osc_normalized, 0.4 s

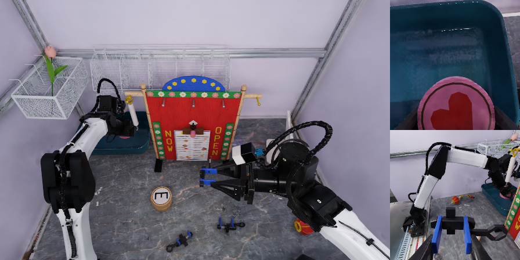R 196 -51 353, 16 98 -14, 98 -18 -10, 38. L 567 300 122, 56 -5 -83, -9 -100 0, 77. Camera -57 18 817, 66 -4 -75, -3 -100 2

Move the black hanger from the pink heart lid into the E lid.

[0.000, 0.000, 0.000, 0.000, 0.000, 0.000, 0.46, 0.228, -0.001, -0.256, -0.006, -0.027, 0.006, -0.43]
